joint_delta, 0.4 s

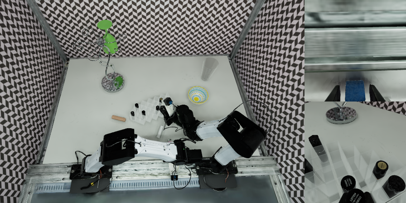R joints 40 89 21 44 -1 -1, 293 -56 81, 70 59 -40, 65 -76 2, 19. L joints -89 123 87 -55 -23 91, 77 -89 17, 37 1 -93, -1 100 1, 36. Camera -155 16 933, 50 -2 -86, -3 -100 0

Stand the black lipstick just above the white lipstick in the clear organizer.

R499495499499500501511 L500501499502500500474
